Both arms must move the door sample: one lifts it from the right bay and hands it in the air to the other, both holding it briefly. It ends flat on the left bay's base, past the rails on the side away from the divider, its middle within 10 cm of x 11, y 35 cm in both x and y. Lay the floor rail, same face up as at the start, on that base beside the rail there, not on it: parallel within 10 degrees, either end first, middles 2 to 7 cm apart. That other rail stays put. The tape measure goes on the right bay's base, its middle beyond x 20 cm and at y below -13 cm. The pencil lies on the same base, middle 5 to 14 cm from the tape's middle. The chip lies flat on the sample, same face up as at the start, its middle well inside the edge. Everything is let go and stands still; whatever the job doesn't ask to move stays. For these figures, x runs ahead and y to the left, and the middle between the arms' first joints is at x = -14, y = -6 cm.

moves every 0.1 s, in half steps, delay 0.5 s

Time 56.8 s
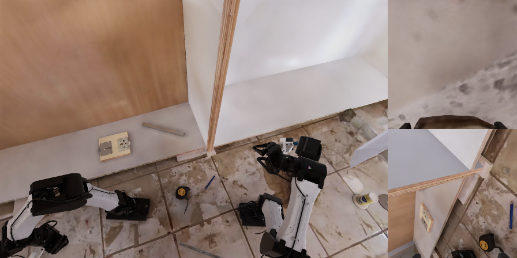C557 R564676336448561559541579455060 L362740265503600501410502544065

hold
hold
hold
L498488526498508500500
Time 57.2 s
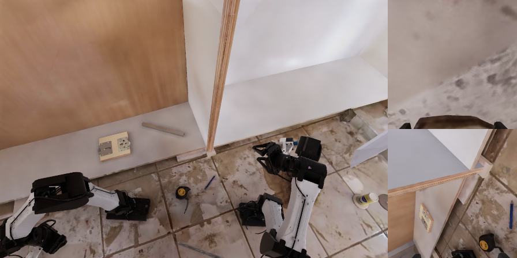C557 R564676336448561559541579455060 L361737265501600500410501544065

L500474553498516498500
L500464575500522498500
L508474554501514496500
L514478553501512494500
L517478559501514492500
L514472575501518494500
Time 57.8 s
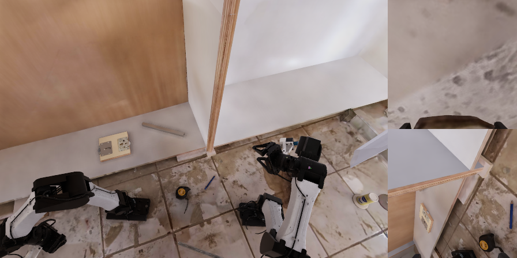C557 R564676336448561559541579455060 L361736267500600500412500547065

L515466581501522494500
L518466578499520494500
L520466576499520494500
L524468577499520494500
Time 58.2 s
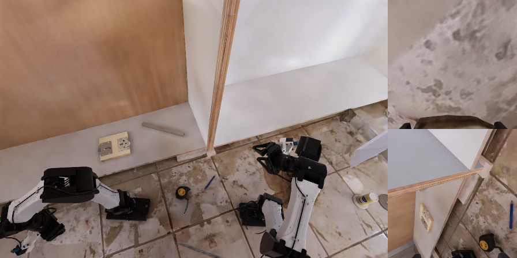C557 R564676336448561559541579455060 L360731277500600500419500558065

L526468575501520496500
L526470575501520496500
L528472575501520496500
L530474578499520496500
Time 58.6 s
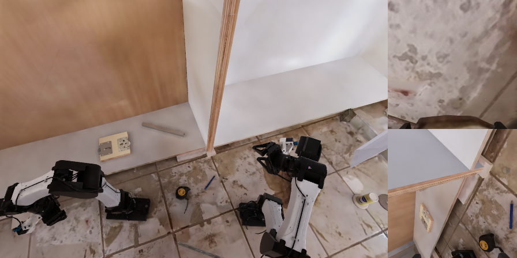C557 R564676336448561559541579455060 L361725291501600500429500571065

L530476576499520496500
L532480576501518496500
L535482574501518496500
L535484574501520496500
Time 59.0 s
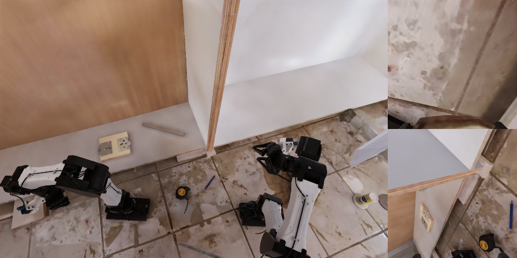C557 R564676336448561559541579455060 L364719305501600500442500581065

L537486575501520496500
L537488575500520498500
L539492575498520498500
L541494573498518498500
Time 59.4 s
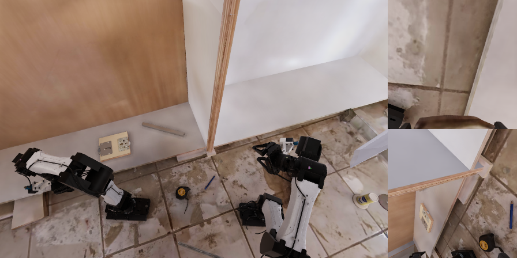C557 R564676336448561559541579455060 L369715319501600500456500590065

L539498573498518498500
L539504571497518495500
L541510571495518495500
L543512572495518495500
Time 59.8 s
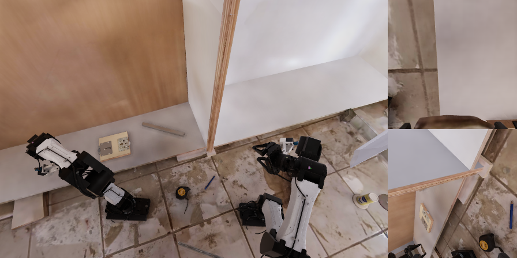C557 R564676336448561559541579455060 L375712332501600501472499596065

L545512572496518497500
L543518570496516499500
L543524572496516499500
L539528571496514501500
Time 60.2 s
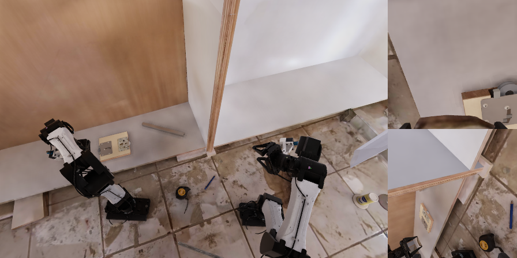C557 R564676336448561559541579455060 L382710345500600503487497599065

L532538566496512501500
L523544556496508501500
L515546545495504503500
L510542536497502504500
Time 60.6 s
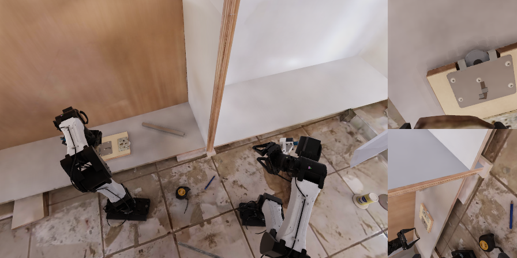C557 R564676336448561559541579455060 L391710357501600502503498600065

L502540527
L497542516
L495546507493496503500
L496550501492496501500
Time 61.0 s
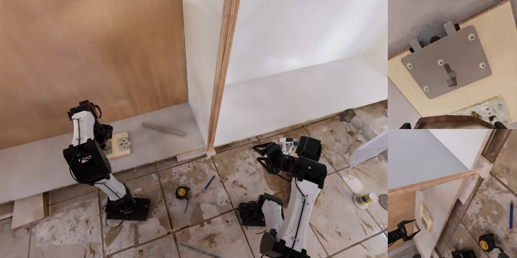C557 R564676336448561559541579455060 L398714366501600501513499599065

L496548501491496503500
L496546499491496503500
L496546499491496503500
L496542497491498503500
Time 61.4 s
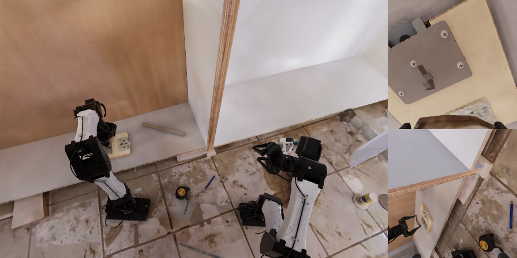C557 R564676336448561559541579455060 L400716370501600504516496599065

L495538495491496503500
L495532495491496503500
L493530495492496501500
L495528493492496501500
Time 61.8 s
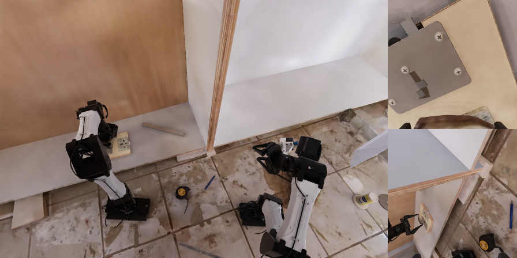C557 R564676336448561559541579455060 L400719371501600503516497599065

L495528491492496501500
L495524491492496501500
L495514495496498501500
L496506499
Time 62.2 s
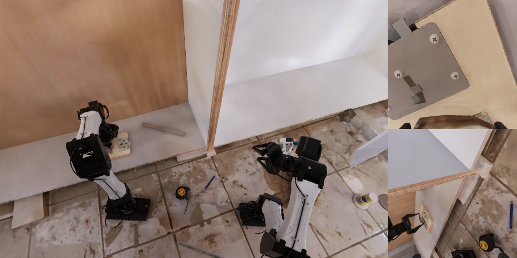C557 R564676336448561559541579455060 L400721372500600504516496599065

hold
hold
hold
hold
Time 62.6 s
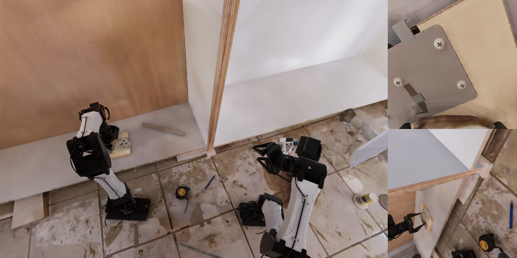C557 R564676336448561559541579455060 L400724371501600500515500599065

L500498498500500500518
L500498498500500500518
L500498498500500500511
hold
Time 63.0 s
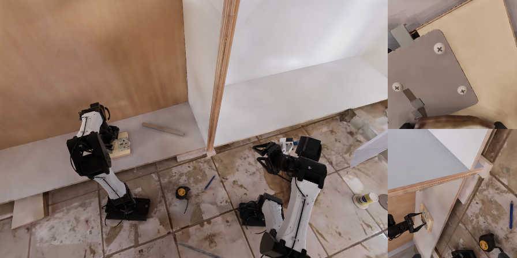C557 R564676336448561559541579455060 L400725371500600500515500599065

hold
hold
L506470499500502500500
L511440498500504500500
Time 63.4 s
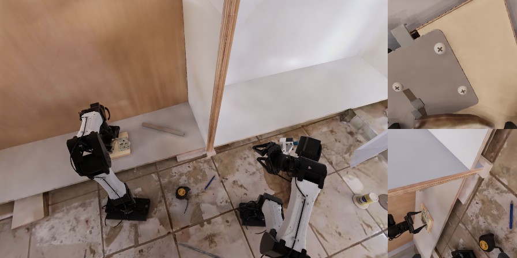C557 R564676336448561559541579455060 L400725371500600500515500599082

L509442497
L506452501
L507474495
L505482497
L502482502
L501482504
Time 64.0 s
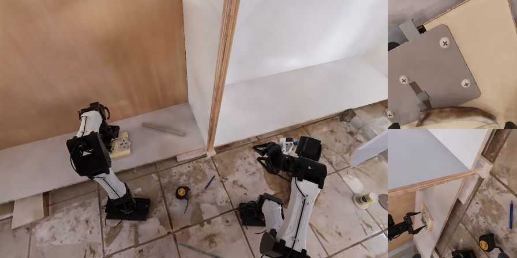C557 R564676336448561559541579455060 L400722371500600499515501599082

L501484504
L501486504
L500492502
hold
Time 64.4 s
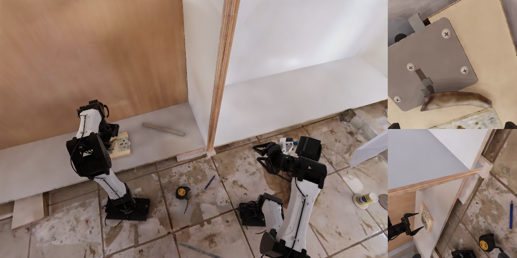C557 R564676336448561559541579455060 L401720370501600498515502599082

hold
L523484494498512502500
L546466489496524501500
L570462481494538501500
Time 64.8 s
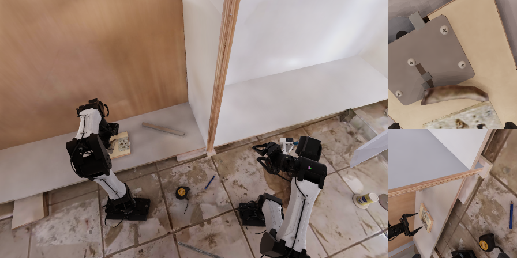C557 R564676336448561559541579455060 L401718370500600499516501599082

L581468475494544501500
L557486473492534501500
L558500469490534500495
L562510465486538500495
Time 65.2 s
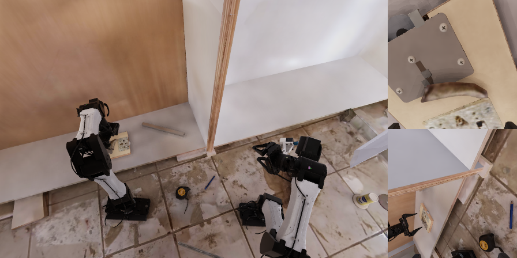C557 R564676336448561559541579455060 L403716370500600499518501598082

L547512469488530500500
L558512469488536498500
L560512465488538500500
L573516459486546500495
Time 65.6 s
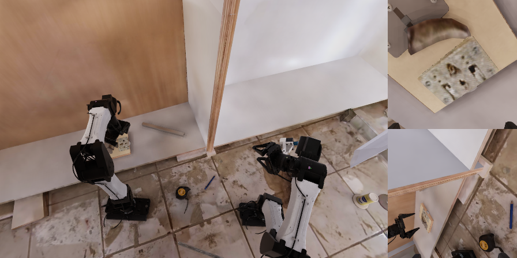C557 R564676336448561559541579455060 L415710369498600500538501592081

L580516456486552500495
L574516453486550500500
L570516453486550500500
L569518450486550500500
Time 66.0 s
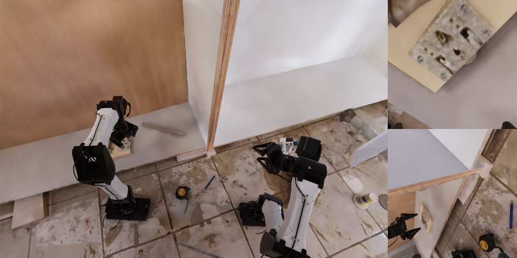C557 R564676336448561559541579455060 L424710365498600497554504584078

L569518450486550500500
L567518448486550500495
L565518446486550498495
L564518443486550498494
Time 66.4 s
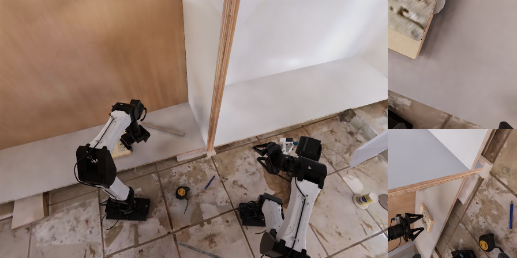C557 R564676336448561559541579455060 L438711360496600493575508566073

L564520441486550498500
L564518439486550498500
L563520437486548498500
L559520435486548500495
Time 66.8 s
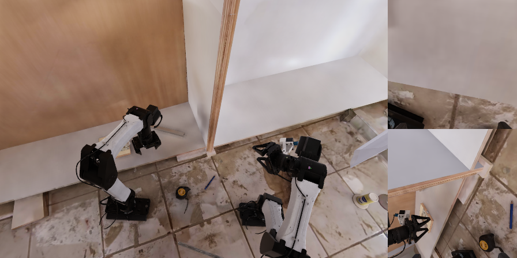C557 R564676336448561559541579455060 L450712353493599491590510542070

L559522435486548500495
L557524434486550500495
L555526434486548500500
L556528432486548502500
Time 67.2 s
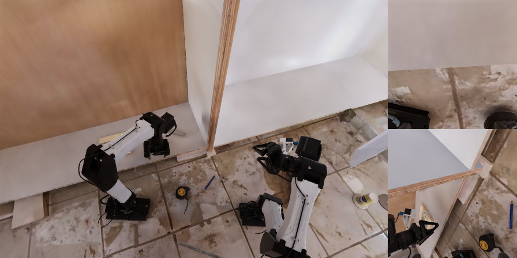C557 R564676336448561559541579455060 L461713345491599491598510514066

L557530432486550502500
L559530433488550500500
L559526433488550498500
L561524433490548496495
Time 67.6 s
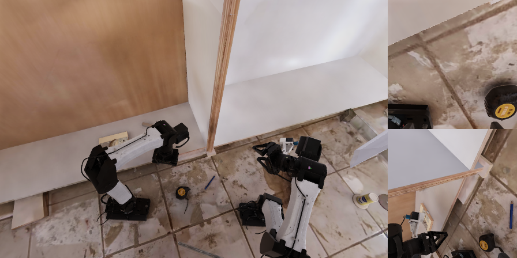C557 R564676336448561559541579455060 L471713336490599492599509486060

L562522431490548496495
L560524429490548496494
L558524426491550494500
L543522448492534497500
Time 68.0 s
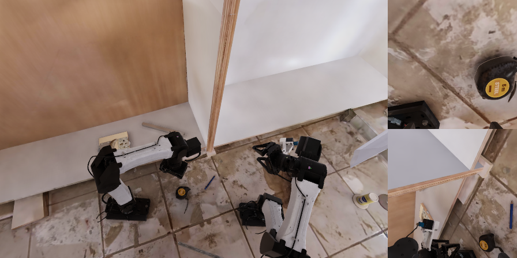C557 R564676336448561559541579455060 L479716325486599492591509459059

L541522448492534497500
L544522440492536497500
L536522451494530499500
L540524442494534497495
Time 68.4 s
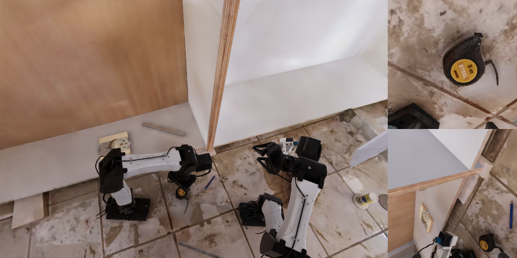C557 R564676336448561559541579455060 L487717313486599494576507436052

L540526438494536497495
L535524449494530499500
L536526439494534497500
L537528435494538497500
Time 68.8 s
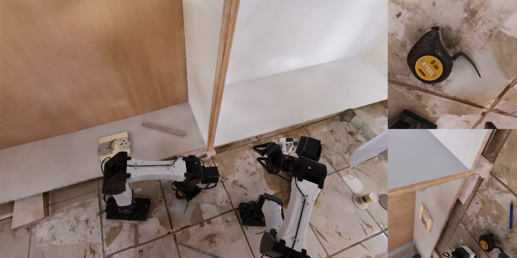C557 R564676336448561559541579455060 L493718304487599495562504422051

L533526447494530497500
L534528437496534497500
L535530433496538497500
L531528444496532497500
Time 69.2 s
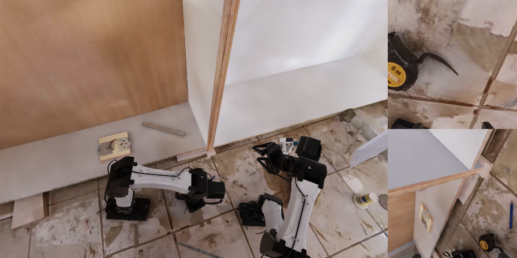C557 R564676336448561559541579455060 L498719295489599497547502412047

L533530436497536495495
L533532432499536496495
L532530442499532496500
L533534432499536496500
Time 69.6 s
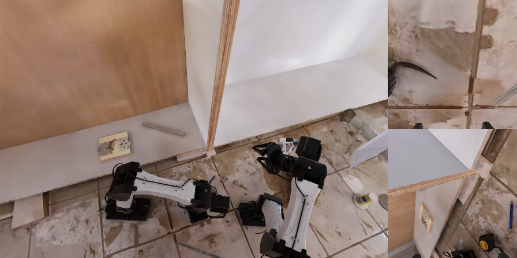C557 R564676336448561559541579455060 L502721286491600498531501405047

L531538432499538496500
L530536440499532496500
L529542436499534496500
L528544442501532496500
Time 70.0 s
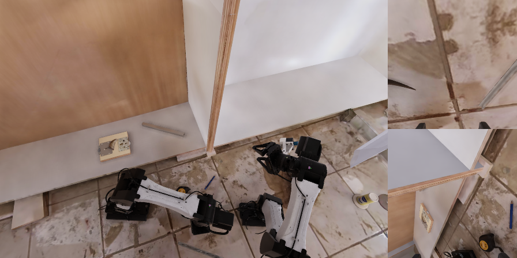C557 R564676336448561559541579455060 L505723276493600498513499401042

L530544442501530496500
L523540457501522496500
L519542471500516498500
L518544479500512498500
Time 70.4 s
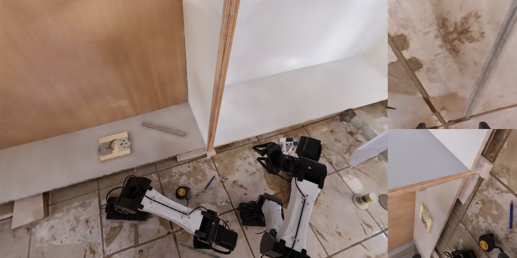C557 R564676336448561559541579455060 L509725266496600499494499400042

L515548482500510500500
L513550480500510502500
L511546482500510502500
L508544485500508502500
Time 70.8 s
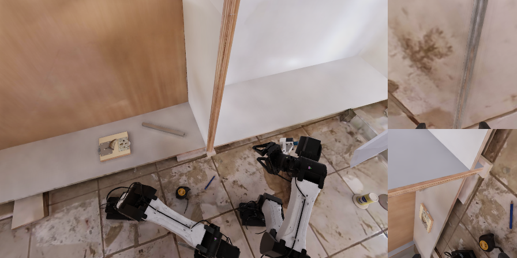C557 R564676336448561559541579455060 L511728258499600499481499402042

L508542485500508500500
L508542485500508500500
L506544487502506502500
L501542492501506504500
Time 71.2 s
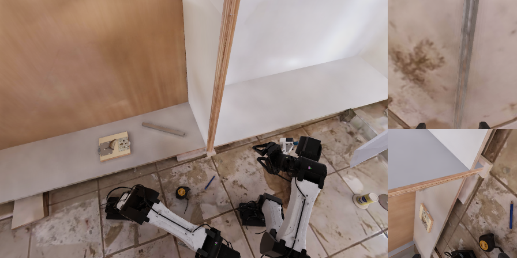C557 R564676336448561559541579455060 L513731255500600500476500403042

L499538496501504506500
L500532498
L500532498
L498532498
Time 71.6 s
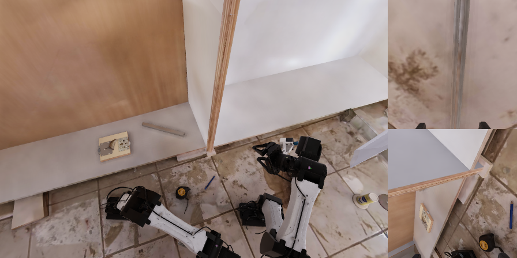C557 R564676336448561559541579455060 L514733254502600499473500404042

L498528498
L498516498
L498508500
L496504499
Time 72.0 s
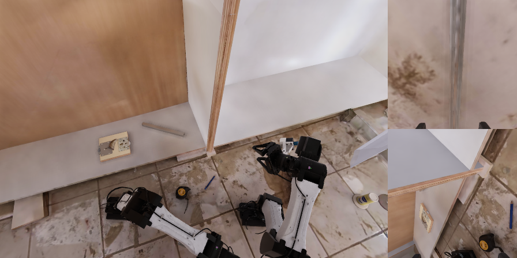C557 R564676336448561559541579455060 L514734253502600499472500404042

L496504501
L496504501
hold
hold
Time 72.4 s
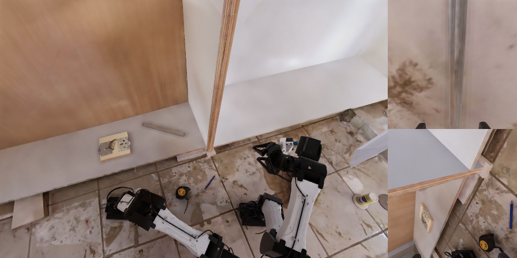C557 R564676336448561559541579455060 L515738253501600500471500404042

hold
hold
L498518498
L497538495500502500500
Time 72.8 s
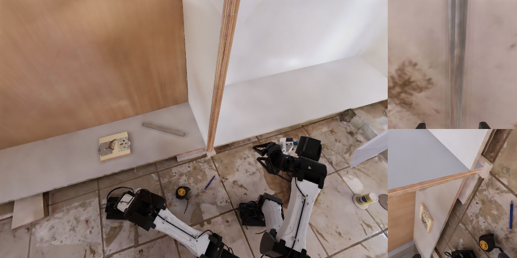C557 R564676336448561559541579455060 L514738253500600500471500404042

L499548496
L501546494
L508532491
L510522489499502494500
L505518493
L501520496
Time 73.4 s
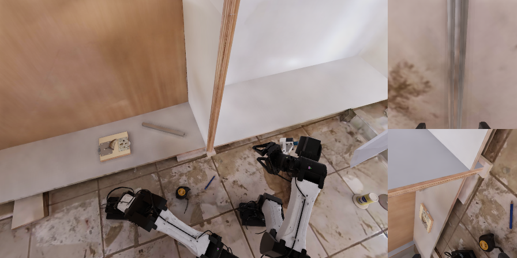C557 R564676336448561559541579455060 L513742253499600500471500404042

L501520496498502498495
L501520496498502498495
L499520496498502498490
L499520496498502500490
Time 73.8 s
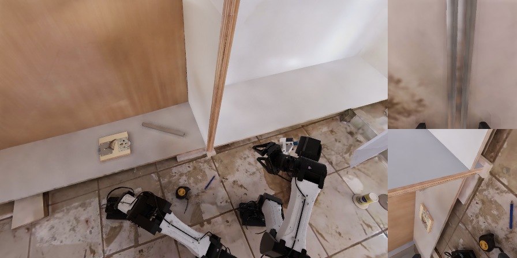C557 R564676336448561559541579455060 L513747253498600501471500404042

L497520495500502500490
L497520495500502502490
L494520497500500502490
L492520497500500502490
